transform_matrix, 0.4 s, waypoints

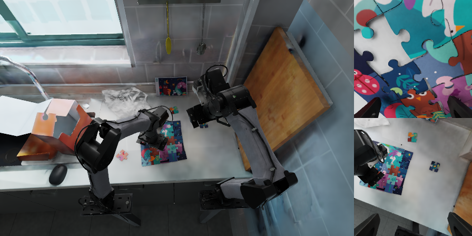R 246 -152 299, 40 17 -90, 37 -93 -1, 91. L 257 57 21, 0 0 -100, -38 -93 0, 89. Camera -163 -34 919, 54 -3 -84, -4 -100 1
right matrix: 0.836 0.370 0.404 0.246 0.330 -0.929 0.168 -0.152 0.438 -0.007 -0.899 0.299; gripper: 0.091
left matrix: 0.927 -0.376 -0.004 0.257 -0.376 -0.927 0.001 0.057 -0.004 0.000 -1.000 0.021; gripper: 0.089

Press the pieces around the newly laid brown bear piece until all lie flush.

right matrix: 0.836 0.370 0.405 0.246 0.330 -0.929 0.167 -0.152 0.438 -0.006 -0.899 0.299; gripper: 0.092
left matrix: 0.925 -0.379 -0.015 0.256 -0.379 -0.925 0.003 0.058 -0.015 0.003 -1.000 0.016
